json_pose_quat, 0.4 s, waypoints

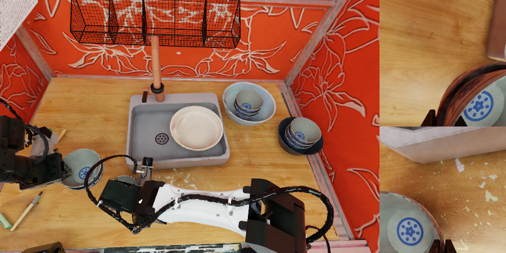R 191 106 54, 44 20 -88, -3 -97 -24, 6. L 221 302 150, 30 -21 -93, 17 -95 26, 17. Camera 0 0 717, 56 -7 -83, -3 -100 7
{"right": {"position": [0.191, 0.106, 0.054], "rotation": [0.113, -0.968, 0.042, -0.220], "gripper": 0.006}, "left": {"position": [0.221, 0.302, 0.150], "rotation": [0.121, 0.977, 0.106, 0.138], "gripper": 0.017}}

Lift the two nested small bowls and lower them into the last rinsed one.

{"right": {"position": [0.190, 0.091, 0.051], "rotation": [0.079, -0.973, 0.044, -0.214], "gripper": 0.000}, "left": {"gripper": 0.000}}
